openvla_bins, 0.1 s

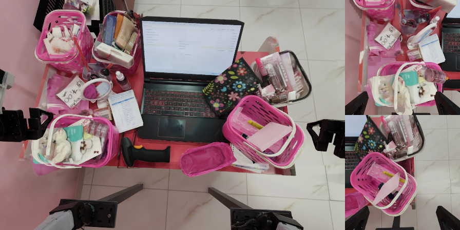R 364 31 419, 5 -23 97, 100 6 -4, 95. L -350 3 454, 3 -21 98, 100 4 -2, 95. Camera 735, -2 -28 -96

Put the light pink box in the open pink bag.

125 130 131 127 126 141 230 128 128 128 128 128 128 255
